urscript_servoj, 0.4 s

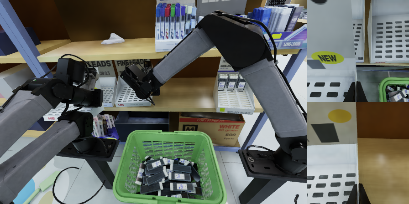R joints 69 129 87 -5 56 42, 317 122 66, 90 3 -43, 4 -100 2, 3. L joints -4 8 18 -52 -6 -4, 170 321 83, 73 6 -68, 7 -100 -2, 3. Camera -244 -1 405, 78 17 -61, 15 -99 -8
servoj([1.1972, 2.2503, 1.5131, -0.0940, 0.9844, 0.7325]) # right
rq_move(246) # right
servoj([-0.0781, 0.1426, 0.3071, -0.9063, -0.1097, -0.0783]) # left
rq_move(246) # left

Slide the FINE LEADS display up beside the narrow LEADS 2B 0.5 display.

servoj([1.1990, 2.2539, 1.5178, -0.0940, 0.9844, 0.7325]) # right
rq_move(173) # right
servoj([-0.0951, 0.1624, 0.3426, -0.8829, -0.0908, -0.0855]) # left
rq_move(252) # left
